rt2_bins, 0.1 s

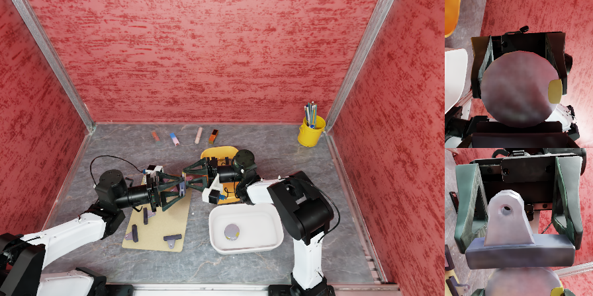R 304 42 214, -11 99 3, 28 1 96, 50. L 259 65 224, 26 -96 -7, 24 -1 97, 58. Camera -128 -62 888, 63 0 -77, 0 -100 0

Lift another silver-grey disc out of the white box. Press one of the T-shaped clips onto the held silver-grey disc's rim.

0 128 129 128 128 127 130 133 128 127 128 128 127 127 206
